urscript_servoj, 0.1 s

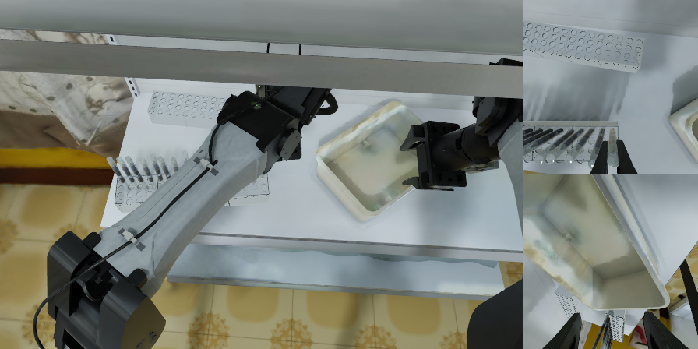R joints -11 119 109 -70 -21 74, 446 -256 142, 24 32 -91, -96 -7 -28, 59. L joints -33 127 121 -59 -22 -35, 477 -1 152, 53 11 -84, 14 -99 -4, 9. Camera 120 -18 711, 46 3 -89, 6 -100 0
servoj([-0.1903, 2.0769, 1.9077, -1.2130, -0.3697, 1.2951]) # right
rq_move(92) # right
servoj([-0.5688, 2.2246, 2.1057, -1.0258, -0.3825, -0.6125]) # left
rq_move(230) # left

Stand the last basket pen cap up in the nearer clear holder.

rq_move(90) # right
servoj([-0.5693, 2.2236, 2.0946, -1.0137, -0.3841, -0.6139]) # left
rq_move(253) # left
